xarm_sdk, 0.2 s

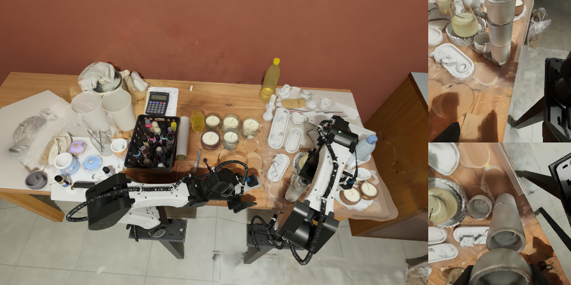R 168 -304 206, 3 -3 -100, -86 51 -4, 51. L 118 -114 131, 21 -82 -53, -97 -24 0, 77. Camera -191 6 968, 52 2 -85, 6 -100 1
right.set_servo_cartesian([167.7, -304.0, 205.6, -177.8, -0.5, -121.0])
right.set_gripper_position(459)
left.set_servo_cartesian([118.5, -114.1, 131.0, 179.6, -58.0, -75.5])
left.set_gripper_position(695)

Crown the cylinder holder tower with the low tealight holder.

right.set_servo_cartesian([163.9, -303.7, 190.7, -181.2, -0.6, -120.5])
right.set_gripper_position(420)
left.set_servo_cartesian([118.4, -114.0, 130.9, 179.6, -58.0, -75.5])
left.set_gripper_position(702)
